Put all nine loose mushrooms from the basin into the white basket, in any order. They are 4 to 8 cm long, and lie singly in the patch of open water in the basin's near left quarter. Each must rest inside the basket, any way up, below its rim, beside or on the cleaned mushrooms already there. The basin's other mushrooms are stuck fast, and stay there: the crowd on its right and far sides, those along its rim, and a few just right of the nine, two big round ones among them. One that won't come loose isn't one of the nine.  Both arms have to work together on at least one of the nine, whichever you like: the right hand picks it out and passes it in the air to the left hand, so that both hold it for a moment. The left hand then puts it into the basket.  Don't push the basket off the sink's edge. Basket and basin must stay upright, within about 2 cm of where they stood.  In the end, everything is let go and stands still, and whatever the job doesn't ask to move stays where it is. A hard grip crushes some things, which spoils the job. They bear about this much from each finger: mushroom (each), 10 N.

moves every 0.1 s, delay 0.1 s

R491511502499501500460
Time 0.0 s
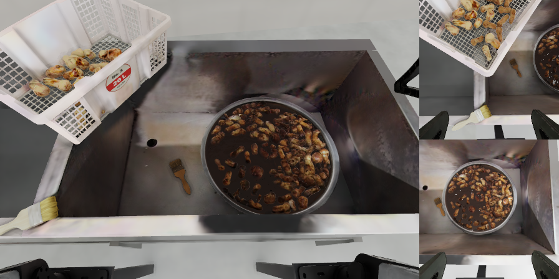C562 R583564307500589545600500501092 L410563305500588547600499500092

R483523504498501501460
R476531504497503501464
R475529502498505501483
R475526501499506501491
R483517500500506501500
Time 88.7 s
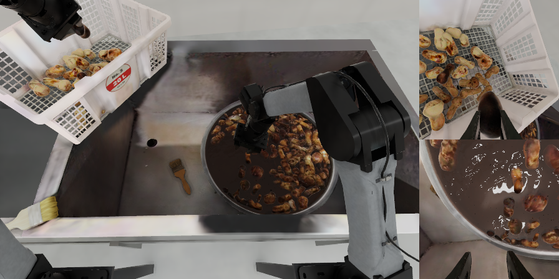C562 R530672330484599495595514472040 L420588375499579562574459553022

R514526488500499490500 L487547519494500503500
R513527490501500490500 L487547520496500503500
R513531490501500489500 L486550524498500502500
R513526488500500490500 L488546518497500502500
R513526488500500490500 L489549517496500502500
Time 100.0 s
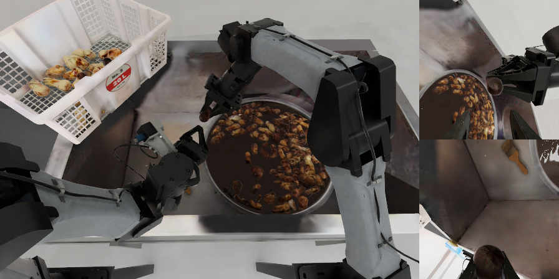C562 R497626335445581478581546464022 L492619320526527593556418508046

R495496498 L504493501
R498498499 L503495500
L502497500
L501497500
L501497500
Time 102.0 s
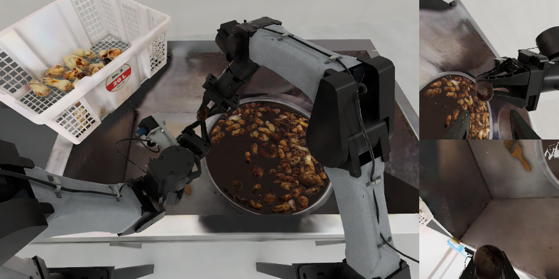C562 R496625335444580478581546463022 L493616323527524593554416506046

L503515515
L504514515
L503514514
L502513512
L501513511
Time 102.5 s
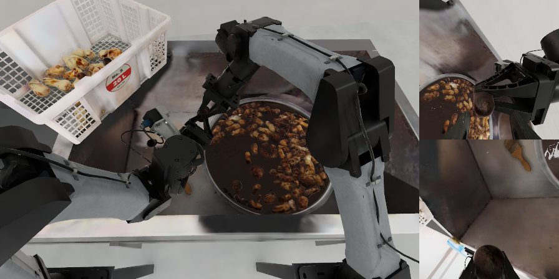C562 R496625335444580478581546463022 L495617328527524593554416506046

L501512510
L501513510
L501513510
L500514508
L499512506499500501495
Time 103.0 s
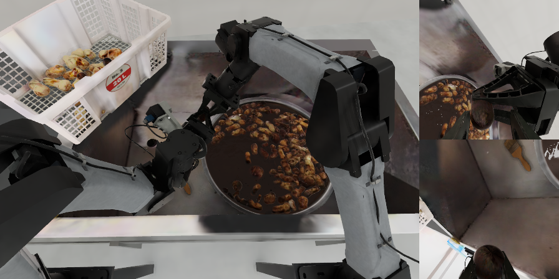C562 R496625335444580478581546463022 L496618331527524593554416506046

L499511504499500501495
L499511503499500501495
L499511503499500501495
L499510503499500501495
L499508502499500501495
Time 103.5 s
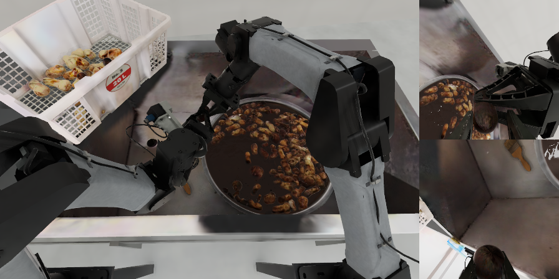C562 R496625335444580478581546463022 L496619332527525593555416506038

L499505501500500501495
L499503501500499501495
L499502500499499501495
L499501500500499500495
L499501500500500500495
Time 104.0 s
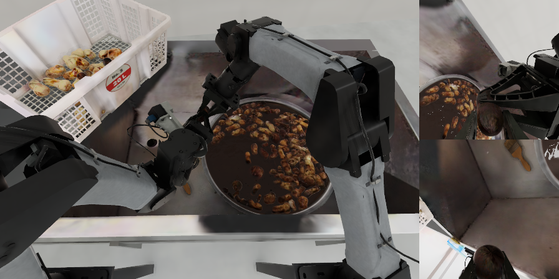C562 R496625335444580478581546463022 L496621333527525593555417506029

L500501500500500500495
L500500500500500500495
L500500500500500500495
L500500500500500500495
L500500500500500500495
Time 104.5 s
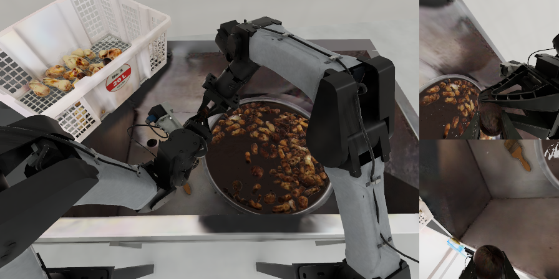C562 R496625335444580478581546463022 L496621333527525593555417506021

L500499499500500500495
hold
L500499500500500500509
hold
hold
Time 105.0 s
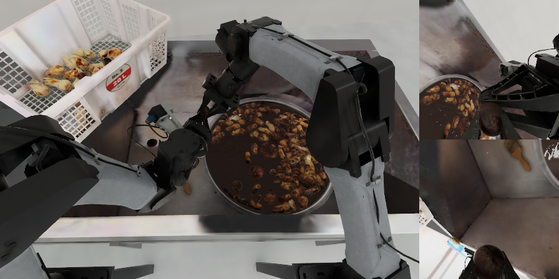C562 R496625335444580478581546463022 L496621333527525593555417506021

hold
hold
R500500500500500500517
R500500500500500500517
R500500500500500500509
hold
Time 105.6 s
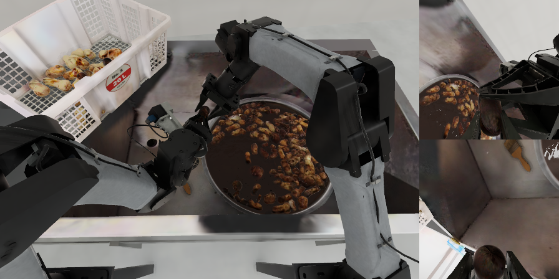C562 R496625335444580478581546463038 L496621333527525593555417506021

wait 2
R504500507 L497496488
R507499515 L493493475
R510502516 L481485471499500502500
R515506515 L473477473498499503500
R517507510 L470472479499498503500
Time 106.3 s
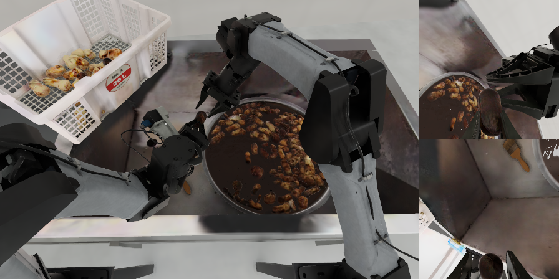C562 R497625337445580477581545462038 L492619327528529592558419508021

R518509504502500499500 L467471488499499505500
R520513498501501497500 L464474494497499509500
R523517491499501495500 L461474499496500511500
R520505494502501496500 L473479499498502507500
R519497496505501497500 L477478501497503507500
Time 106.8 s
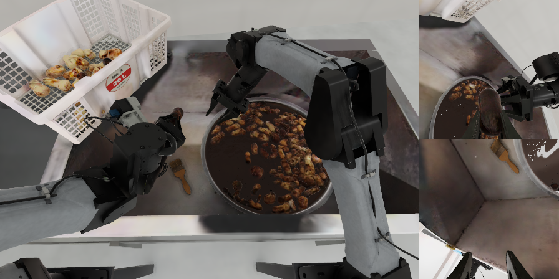C562 R504634336447581474582539458038 L478608323522536590566426514021

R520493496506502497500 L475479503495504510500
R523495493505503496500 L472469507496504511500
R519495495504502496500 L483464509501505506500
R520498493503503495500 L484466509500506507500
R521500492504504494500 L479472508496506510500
